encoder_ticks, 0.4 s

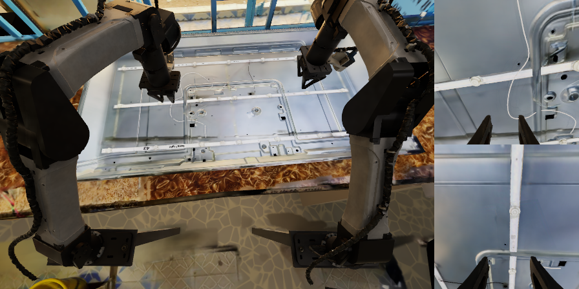R joints 3 146 144 -87 0 87, 490 -285 72, 2 0 -100, -99 -10 -1, 48. L joints -22 132 118 -77 0 -18, 412 146 71, -2 2 -100, -7 -100 -1, 31. Camera 61 -12 552, 38 0 -92, 1 -100 0
2083,3714,3689,1058,2050,3039,48,1800,3548,3393,1166,2043,1848,31

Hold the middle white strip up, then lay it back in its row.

2083,3722,3686,1051,2049,3045,47,1800,3548,3393,1166,2043,1848,31
